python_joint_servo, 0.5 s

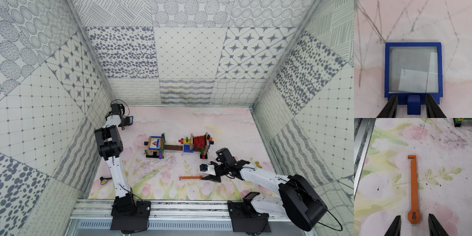R joints 30 74 27 -16 -38 -51, 163 -84 56, -1 71 -70, 100 2 0, 35. L joints 17 135 107 -31 4 8, 552 461 24, 48 6 -88, 14 -99 0, 38. Camera -95 65 906, 62 1 -78, 1 -100 0
right.servo_j([0.525, 1.292, 0.463, -0.273, -0.659, -0.895])
right.gripper.move(0.035)
left.servo_j([0.300, 2.364, 1.867, -0.547, 0.065, 0.136])
left.gripper.move(0.038)

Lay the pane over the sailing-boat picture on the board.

right.gripper.move(0.034)
left.servo_j([0.297, 2.375, 1.887, -0.567, 0.065, 0.133])
left.gripper.move(0.000)
